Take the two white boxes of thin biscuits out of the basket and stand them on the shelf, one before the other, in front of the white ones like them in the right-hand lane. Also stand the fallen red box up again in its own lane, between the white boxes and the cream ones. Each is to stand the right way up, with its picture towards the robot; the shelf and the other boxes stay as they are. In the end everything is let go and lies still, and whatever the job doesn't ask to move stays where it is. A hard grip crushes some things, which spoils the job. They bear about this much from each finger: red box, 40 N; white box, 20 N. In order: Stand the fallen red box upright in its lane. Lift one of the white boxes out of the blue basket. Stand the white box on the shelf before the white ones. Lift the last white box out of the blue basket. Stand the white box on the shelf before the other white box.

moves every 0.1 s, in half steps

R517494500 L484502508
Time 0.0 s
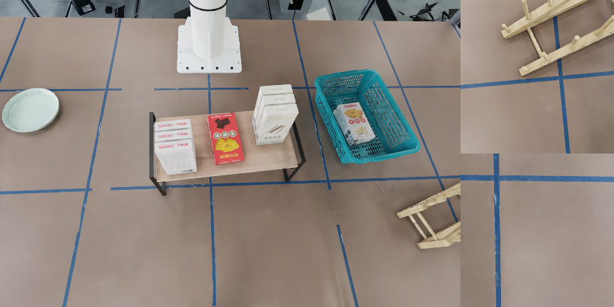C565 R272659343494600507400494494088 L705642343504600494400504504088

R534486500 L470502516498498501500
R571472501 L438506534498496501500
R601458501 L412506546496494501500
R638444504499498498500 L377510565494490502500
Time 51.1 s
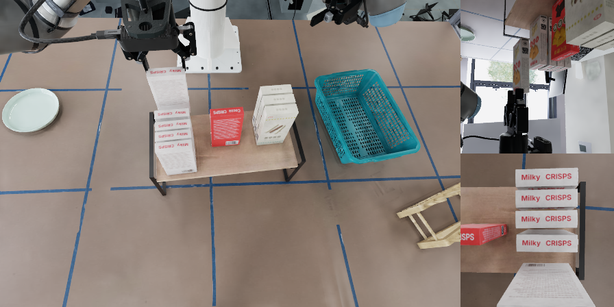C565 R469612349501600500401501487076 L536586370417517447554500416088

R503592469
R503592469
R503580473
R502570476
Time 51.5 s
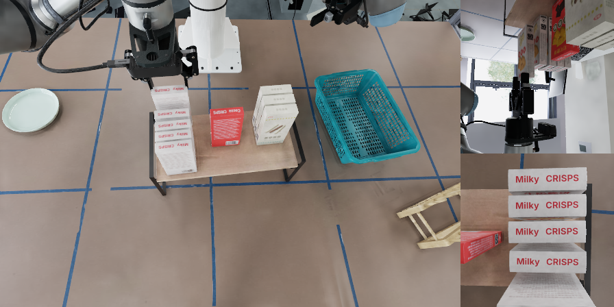C565 R469622346500600500401501487076 L536586370417517447554500416088

R502554482
R501544485
R500530489
R502520493
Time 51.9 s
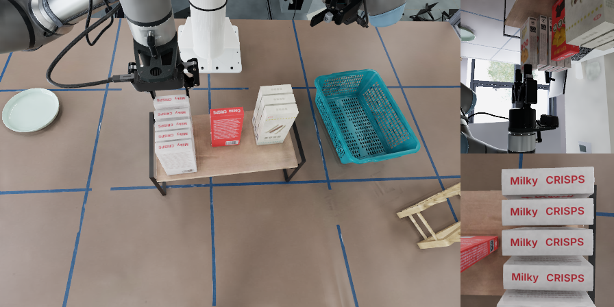C565 R470627344500600500401501487076 L536586370417517447554500416088

R500512496
R501508497
R499504498
hold
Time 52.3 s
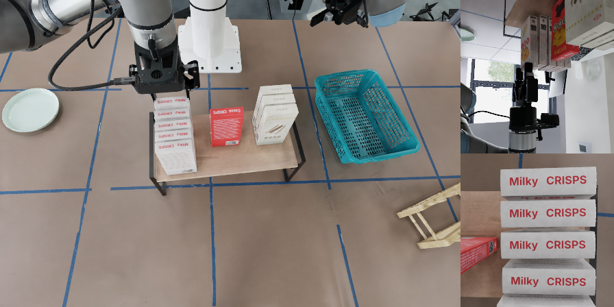C565 R470628344500600500401500487076 L536586370417517447554500416088

hold
R500504500
R500506500
R500506500
R500508500
R500508500
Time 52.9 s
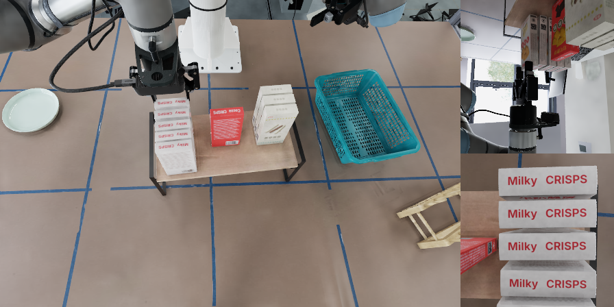C565 R470629344500600500401500488076 L536586370417517447554500416088

R500508500
R500506500
R500506500
R500506500
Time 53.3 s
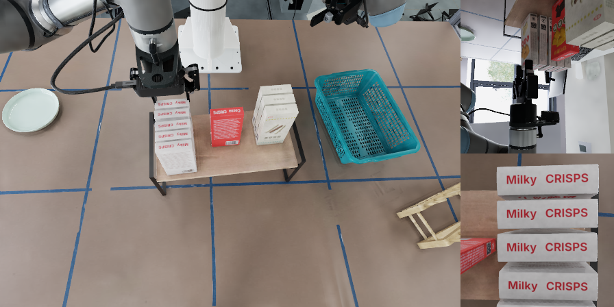C565 R470630343500600500401500488076 L536586370417517447554500416088

R500506500
R500508500
R500508500
R500500500
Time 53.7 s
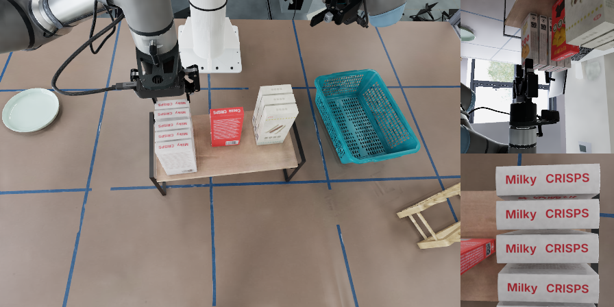C565 R470631343500600500401500488076 L536586370417517447554500416088

R500500500
hold
hold
R500498500500500500512
R500496500500500500512
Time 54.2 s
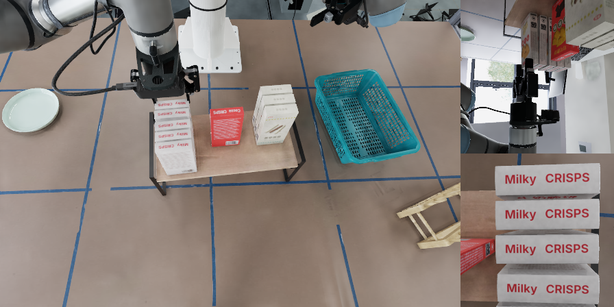C565 R469631343500600500401500488076 L536586370417517447554500416088

R500496500500500500512
R500496500500500500512
hold
hold
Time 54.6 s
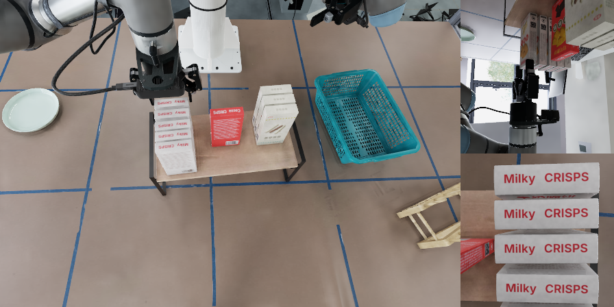C565 R469631343500600500401500488087 L536586370417517447554500416088

hold
hold
hold
R500484500
R500468500
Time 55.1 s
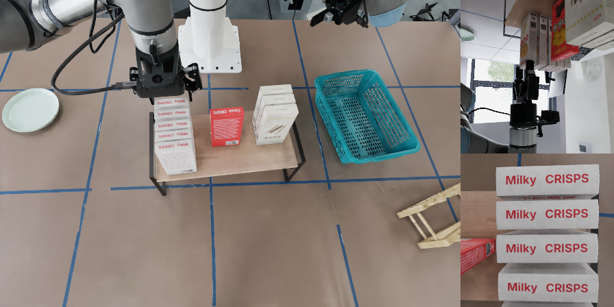C565 R470631343500600500401500488087 L536586370417517447554500416088

R500438500
R500412500
R500392500
R500380500
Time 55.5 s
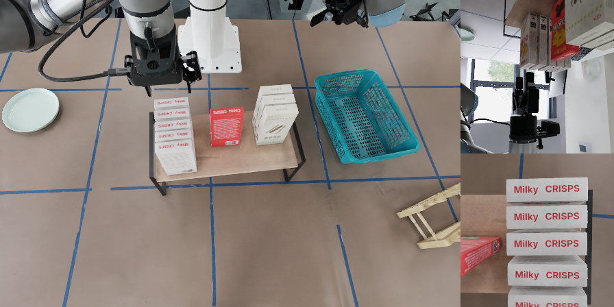C565 R470621343500600500401500488087 L536586370417517447554500416088

R500386500
R498398501
R499416503
R499432503
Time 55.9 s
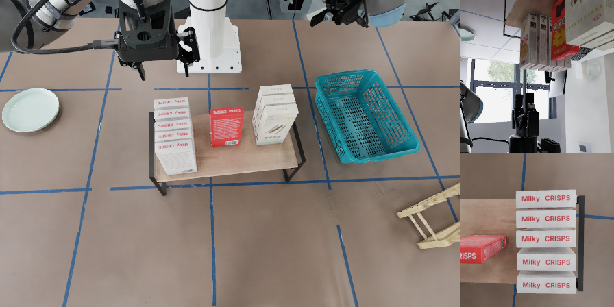C565 R470608343500600500401500488087 L536586370417517447554500416088

R501454502
R500472500
R500486500
R500494500
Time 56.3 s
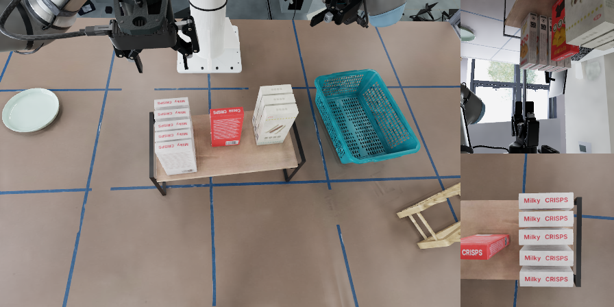C565 R470603343500600500401500488087 L536586370417517447554500416088

hold
hold
hold
hold
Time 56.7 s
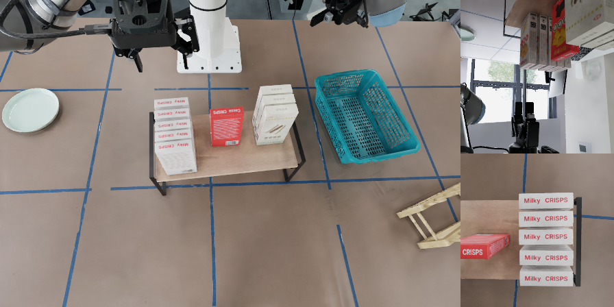C565 R470603343500600500401500488087 L536586370417517447554500416088

hold
hold
hold
hold
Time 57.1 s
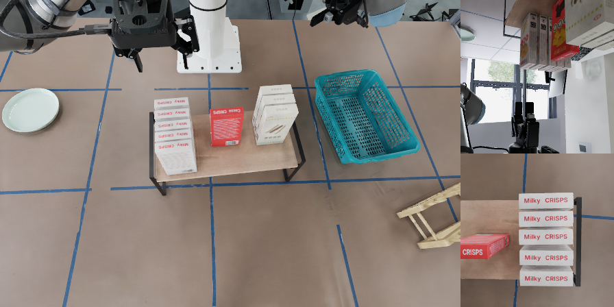C565 R470603343500600500401500488087 L536586370417517447554500416088

hold
hold
hold
hold
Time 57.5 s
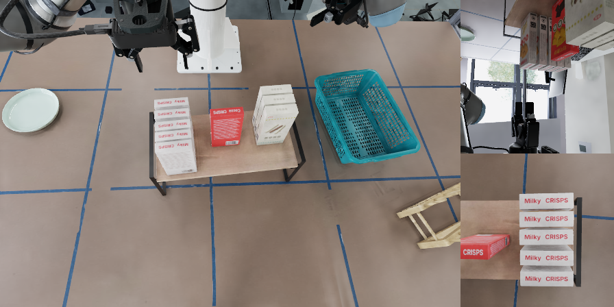C565 R470603343500600500401500487087 L536586370417517447554500416088

done
